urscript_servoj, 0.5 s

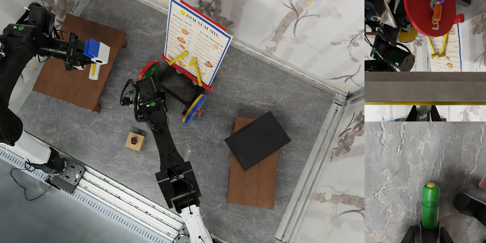R joints 48 140 115 -44 6 -64, 381 93 20, 29 19 -94, 88 33 34, 29. L joints 19 104 87 -65 72 -100, 383 277 244, 34 -88 -33, 93 37 -2, 14. Camera 203 -118 1022, 16 9 -98, 46 -89 -1
servoj([0.8322, 2.4381, 2.0114, -0.7682, 0.0969, -1.1209]) # right
rq_move(178) # right
servoj([0.3389, 1.8229, 1.5252, -1.1314, 1.2542, -1.7422]) # left
rq_move(217) # left

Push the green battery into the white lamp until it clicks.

servoj([0.8260, 2.4483, 2.0191, -0.7617, 0.0857, -1.1237]) # right
rq_move(180) # right
rq_move(255) # left
